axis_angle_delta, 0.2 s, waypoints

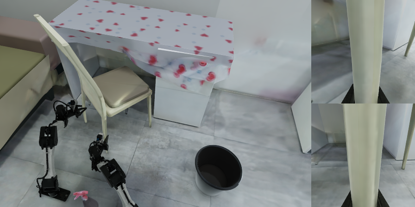R 401 75 197, 100 2 2, 2 -100 -2, 26. L 607 355 188, 77 -64 -1, -64 -77 2, 24. Camera -325 -431 1453, 67 15 -73, 27 -96 5

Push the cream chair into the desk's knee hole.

right position: 2.4 -1.4 -0.8; rotation: -0.50 0.26 0.83 2.0; gripper: 0.0
left position: -4.1 5.3 -0.1; rotation: -0.02 0.10 0.99 5.9; gripper: 0.0
